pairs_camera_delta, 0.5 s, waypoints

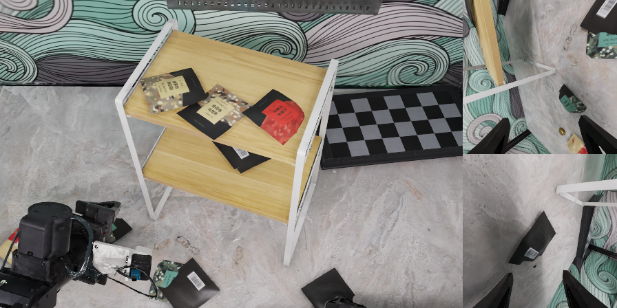R 184 281 876, 12 -19 97, 10 -97 -20, 59. L -205 129 872, 32 -22 92, -19 94 29, 83. Camera 924, 0 -59 -81

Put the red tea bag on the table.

R: position x=-10 y=-10 z=-7 rotation rx=+0.2 ry=-1.8 rz=-1.4 grip=+1 | L: position x=+45 y=-22 z=-45 rotation rx=+1.0 ry=+2.1 rz=-1.7 grip=-1
